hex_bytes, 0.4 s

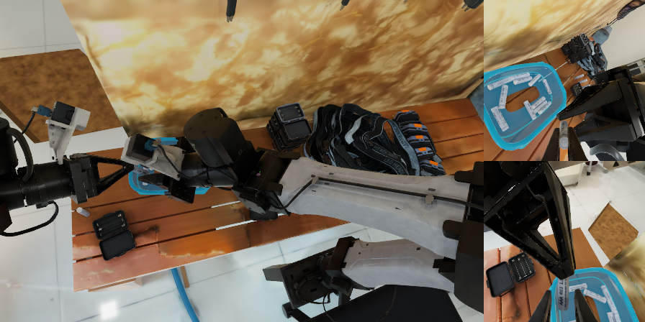R -97 485 172, -84 53 10, 9 -4 99, 25. L -131 469 174, 82 40 42, 56 -74 -37, 9. Camera 615, 15 91 39, 99 -16 0

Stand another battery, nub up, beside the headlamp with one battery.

79284D77368C6FD9FCBD08027E46F78E57B0871F34
